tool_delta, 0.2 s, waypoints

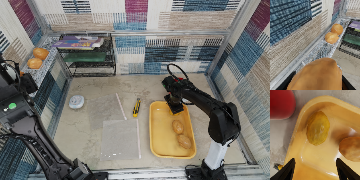R 231 769 500, 11 98 18, 35 14 -93, 77. L -446 411 379, -56 38 74, 81 7 59, 70. Camera 885, 0 77 64, 100 0 0

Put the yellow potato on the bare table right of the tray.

R525503508490510523499 L500500500500501500460
